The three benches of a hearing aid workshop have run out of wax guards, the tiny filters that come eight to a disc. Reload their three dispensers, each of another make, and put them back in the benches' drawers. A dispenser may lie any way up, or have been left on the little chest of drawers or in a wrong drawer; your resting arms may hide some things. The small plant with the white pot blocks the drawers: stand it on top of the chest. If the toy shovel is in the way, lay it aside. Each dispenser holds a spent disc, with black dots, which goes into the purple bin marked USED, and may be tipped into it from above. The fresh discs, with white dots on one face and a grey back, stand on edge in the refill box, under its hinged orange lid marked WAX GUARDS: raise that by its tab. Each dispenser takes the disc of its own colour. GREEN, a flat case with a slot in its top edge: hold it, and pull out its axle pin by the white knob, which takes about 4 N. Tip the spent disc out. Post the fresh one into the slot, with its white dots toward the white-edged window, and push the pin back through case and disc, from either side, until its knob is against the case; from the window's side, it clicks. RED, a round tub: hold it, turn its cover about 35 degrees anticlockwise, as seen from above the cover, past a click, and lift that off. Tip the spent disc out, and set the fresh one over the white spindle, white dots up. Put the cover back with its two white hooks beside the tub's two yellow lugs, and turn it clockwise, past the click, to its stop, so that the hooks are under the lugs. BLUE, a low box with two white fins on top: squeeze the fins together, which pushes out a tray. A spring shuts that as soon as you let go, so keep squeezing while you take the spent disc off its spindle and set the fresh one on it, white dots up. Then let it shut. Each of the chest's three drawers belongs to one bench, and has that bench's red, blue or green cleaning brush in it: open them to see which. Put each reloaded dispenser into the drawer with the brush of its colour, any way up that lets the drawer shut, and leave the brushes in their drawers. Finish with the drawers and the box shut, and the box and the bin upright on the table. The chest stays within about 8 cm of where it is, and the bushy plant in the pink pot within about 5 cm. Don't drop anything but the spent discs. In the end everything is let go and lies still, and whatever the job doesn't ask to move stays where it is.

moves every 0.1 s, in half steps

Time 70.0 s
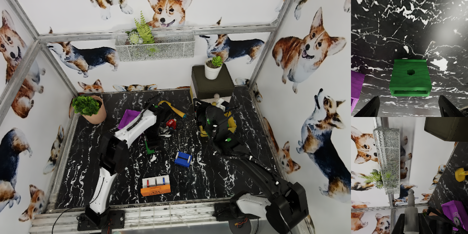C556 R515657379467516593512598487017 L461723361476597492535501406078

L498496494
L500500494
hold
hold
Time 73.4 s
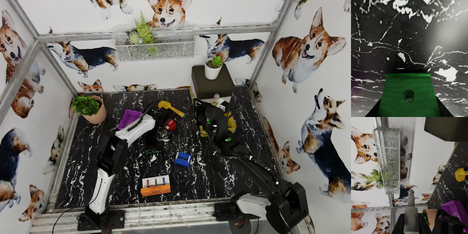C556 R515657379467516593512598487017 L458731359476597492534501406058

hold
hold
hold
hold
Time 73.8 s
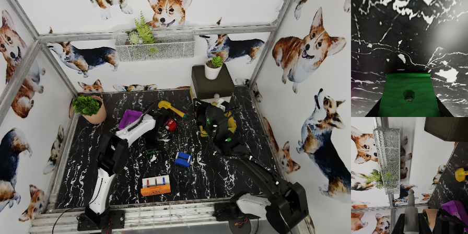C556 R515657379467516593512598487017 L458732359476597492534501406058

hold
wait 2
R471516481500486498490 L500470492498496498490
R444530461500472496490 L499440484494492498490
R416556444496458490490 L497430482496476494490
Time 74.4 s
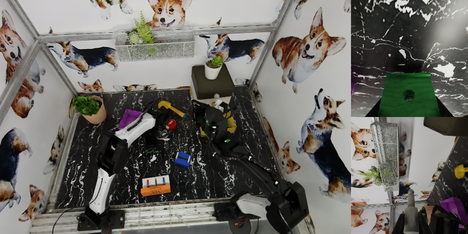C556 R511660377462517591513598487017 L458728360476597492534500406058

R399568429495450486490 L491432478496460490490
R391572423495446484490 L479450475497438484490
R389578423495446484490 L475452479499422478490
R389578421495444484490 L473450479501410476490
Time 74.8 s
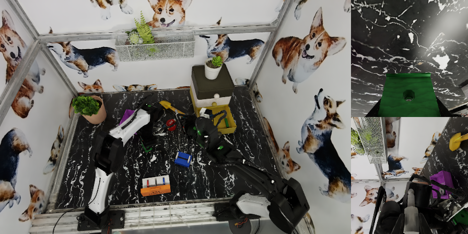C556 R495670365441524577522597487017 L454724358483597484558497419058

R390580419495444484490 L475454471499406476490
R392566415497442486490 L478458465495404476490
R392550413501442488490 L480462465493402476490
R396550411501442488490 L481460471493402476490
